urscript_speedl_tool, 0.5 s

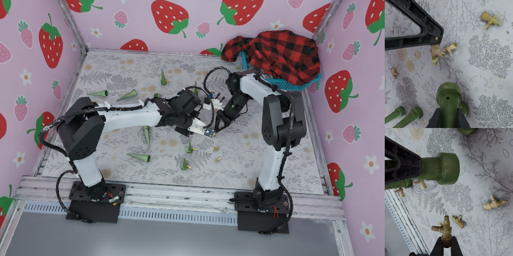R 119 788 439, -45 82 -36, 52 57 63, 7. L 37 785 452, 47 84 28, -41 48 -77, 16. Camera 876, 2 87 49, 100 -2 0

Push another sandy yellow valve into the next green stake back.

speedl(in_tool([0.016, -0.002, 0.007, 0.01, 0.01, -0.01]), a=5) # right
rq_move(255) # right
speedl(in_tool([-0.001, 0.000, 0.000, 0.00, 0.00, 0.00]), a=5) # left
rq_move(255) # left
